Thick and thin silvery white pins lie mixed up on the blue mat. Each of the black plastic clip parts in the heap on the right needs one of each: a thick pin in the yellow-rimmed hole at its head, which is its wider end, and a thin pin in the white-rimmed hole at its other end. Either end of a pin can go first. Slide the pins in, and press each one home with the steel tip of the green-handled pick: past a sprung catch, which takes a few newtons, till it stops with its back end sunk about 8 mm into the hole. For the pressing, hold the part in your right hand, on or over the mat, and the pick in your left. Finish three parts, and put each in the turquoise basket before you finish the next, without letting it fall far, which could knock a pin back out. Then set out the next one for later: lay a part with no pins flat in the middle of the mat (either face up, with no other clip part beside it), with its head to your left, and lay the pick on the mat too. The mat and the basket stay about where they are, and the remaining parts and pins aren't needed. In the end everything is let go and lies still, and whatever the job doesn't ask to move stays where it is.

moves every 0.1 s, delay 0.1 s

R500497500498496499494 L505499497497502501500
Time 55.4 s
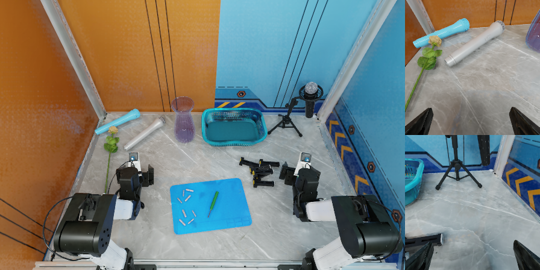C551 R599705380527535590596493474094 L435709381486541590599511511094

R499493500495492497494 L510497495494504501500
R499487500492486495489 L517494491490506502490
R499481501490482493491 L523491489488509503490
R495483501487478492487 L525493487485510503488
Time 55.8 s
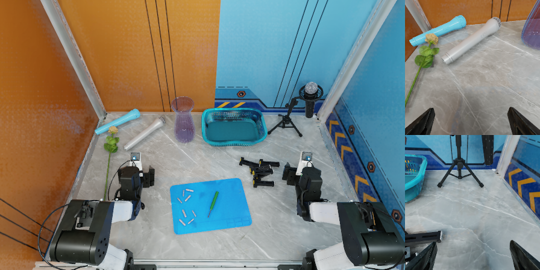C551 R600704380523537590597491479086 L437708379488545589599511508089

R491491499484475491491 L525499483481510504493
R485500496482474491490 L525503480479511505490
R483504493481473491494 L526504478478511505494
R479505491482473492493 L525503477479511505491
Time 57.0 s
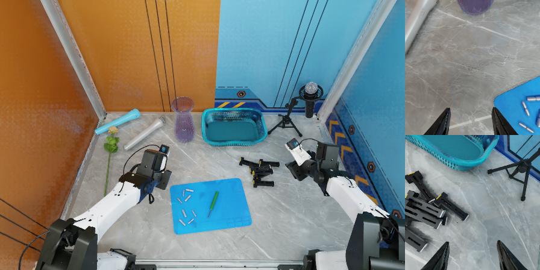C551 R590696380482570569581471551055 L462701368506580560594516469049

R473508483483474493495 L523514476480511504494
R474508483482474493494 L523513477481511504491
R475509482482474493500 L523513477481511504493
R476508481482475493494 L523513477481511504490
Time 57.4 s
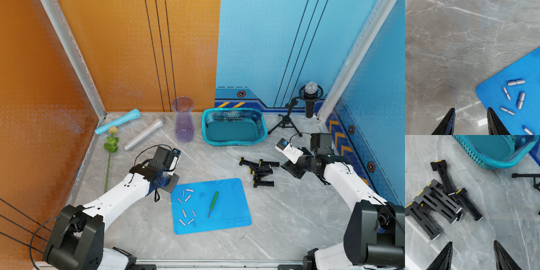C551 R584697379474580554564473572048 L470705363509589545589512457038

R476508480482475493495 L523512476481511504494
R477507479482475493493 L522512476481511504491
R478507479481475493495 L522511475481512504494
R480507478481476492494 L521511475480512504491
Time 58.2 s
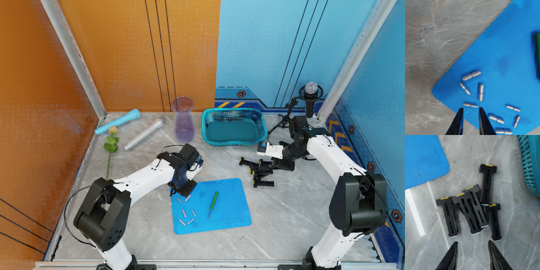C551 R571699377470593521524486596036 L485711355510598516579502439019

R492511481485485494500 L498500490495502501500
R495514481488490495500 L498499492496502501500
R500515480490494497500 L498499493496502501500
R501513483492496498500 L498499493496502501500
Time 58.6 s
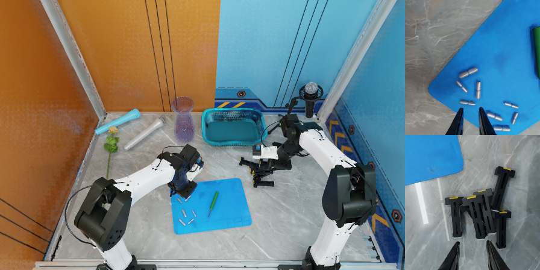C551 R569701375474596509509493599032 L485711354510599513578501438019

R500516484492497498500 L498499493496502501500
R499517485492498499500 L499499494496501501500
R498517486493498499500 L499499494497501501500
R498515487493498499500 L499499494497501501500
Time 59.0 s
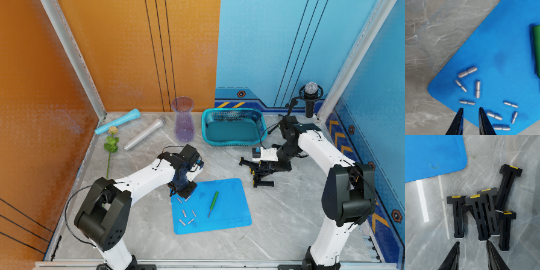C551 R569704374475596507507494600032 L485711353510599513578501437019

R498512487494498499500 L498499494497501501500
R499509488494499499500 L498499494497501501500
R500508487494499499500 L498499494497501501500
R500507487494499499500 L498499494497501501500
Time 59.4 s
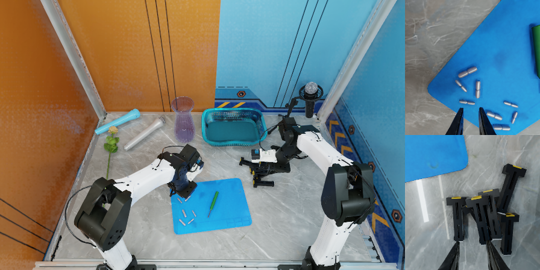C551 R568705374475596507507494600032 L485711353510599513578501437019

R500507487493499499500 L498499494497501501500
R500506487493499499500 L499499495497501501500
R500506487493499499500 L499499496
R500506487493499499500 L500499498
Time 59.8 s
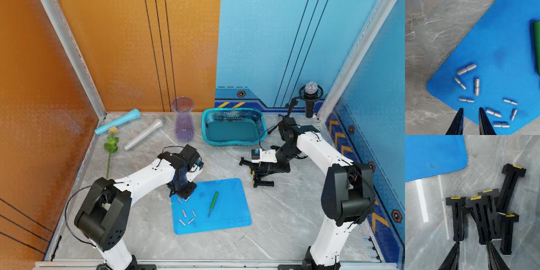C551 R568706374475596507507494600032 L485711352509599511578500437019

R500506487493499499500
R500506487493499499500
R500505488494499499500
R499502491496499499500
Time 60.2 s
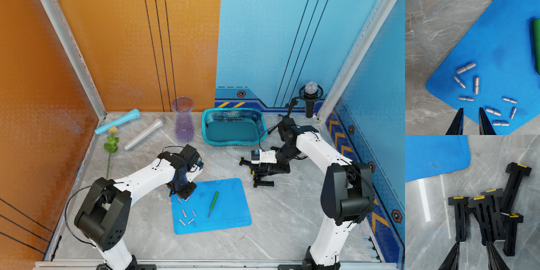C551 R568707373475597504507497600032 L485711352509599510577500437019

R500501494
R500501496
R500501496
R500501496
R500500496
R500500496
R500501496
R501501496
R500500497
R500500497
R500500497
R500500497
R500500497
R500500497
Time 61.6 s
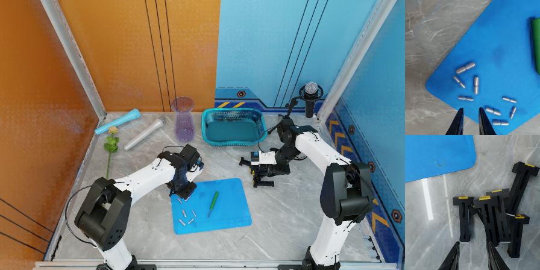C551 R568707372476597502506499600032 L485711352509599510577500436019

R500500498
hold
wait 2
R499505495 L501506499
R497509490 L502513498502500499500
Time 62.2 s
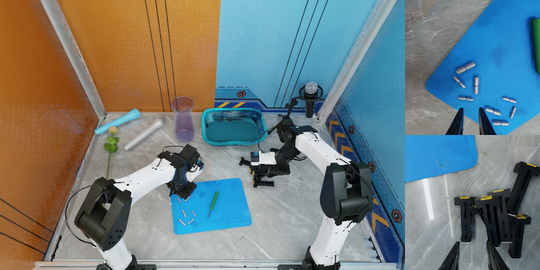C551 R568707371476597501506500600032 L485711352509599510577500436019

R496516490 L504523496503501498500
R496516496 L504531494504501497500
R497506504505501501500 L504523498504500497500
R499507508506501501500 L505511503504499497500
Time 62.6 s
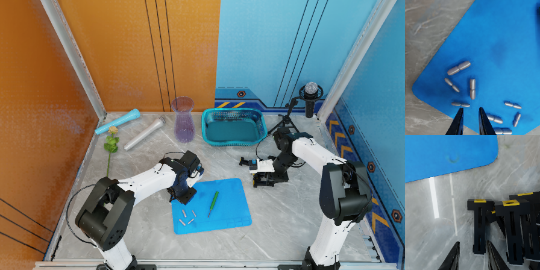C551 R567714366477597496504505600032 L485718349509599509576499435019

R499509510506502501500 L505503506504499497500
R499508507505502501500 L503502503503499498500
R499508507504502501500 L501503500
R499508507504501501500 L500503498
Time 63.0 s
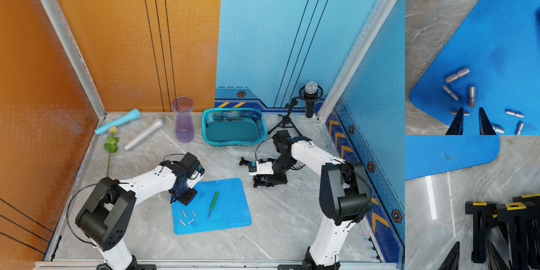C551 R567717366476597498504503600032 L486719351511599513576500435019

R499510506503501501500 L499504498
R500511505 L499503497
R499511505 L498503497
R499511505 L498504497
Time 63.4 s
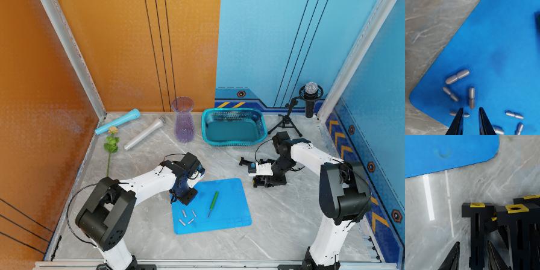C551 R567720367476597500504501600032 L487719351511598513576500435019

R500511504 L498503497
R500510504 L498503497
R500508504 L498503497
R500505504 L499503498
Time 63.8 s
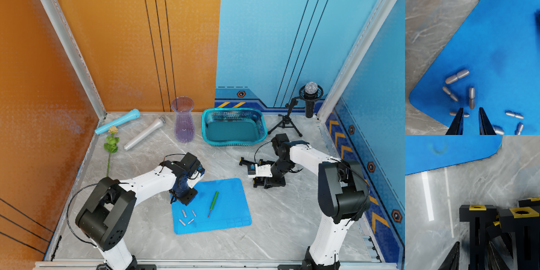C551 R567723367476597500504501600032 L486719351511598513576500435019

R500503504 L498503497
R500502503 L498503497
R500502503 L498503497
R500502502 L498503498
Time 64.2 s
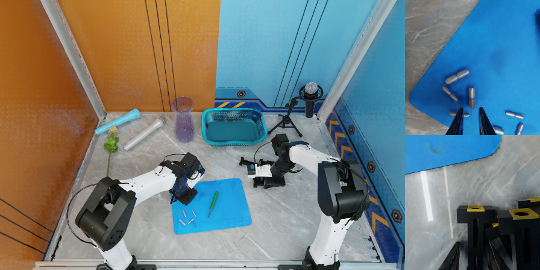C551 R567723367476597501504501600032 L486719351511598513576500435019

R500502502 L499503498
R500502502 L499502498
R500502502
R500502502
R500502502
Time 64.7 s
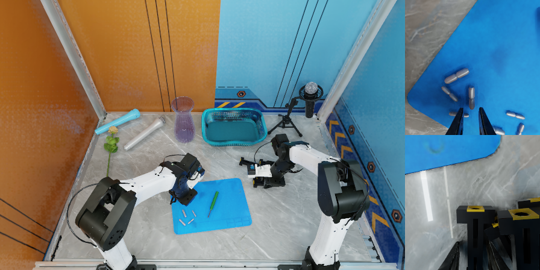C551 R567723368476597501504500600032 L486720351511599513576500435019

R500501502
hold
hold
L500498501
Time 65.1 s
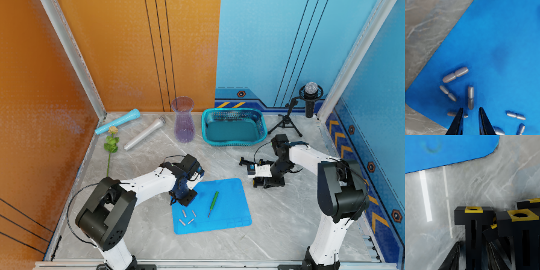C551 R567724368476597501504500600032 L486720350511599513576500435019

L500497501
L500498501
L500498501
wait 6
L499501501499500501500
L499503502
L499505501498500502500
L499507501497500502500
L498510500497500503500
L498511499496500503500
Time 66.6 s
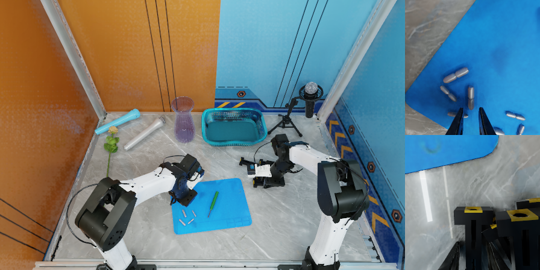C551 R567724368476597501505500600032 L486720350511598513576500436019

L498511499496500503500
L498512499496500503500
L497512499496500503500
L497512499496500503500
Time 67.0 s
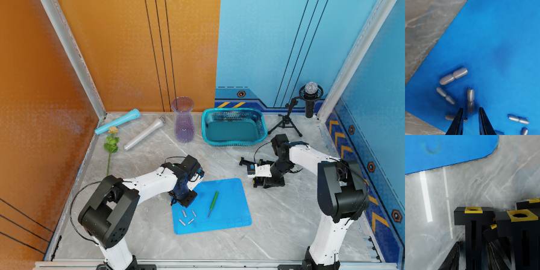C551 R567724368475597501505500600032 L486722350510599511576499436019

L498512499496500503500
L498512499496500503500
L500500500500500500500
hold
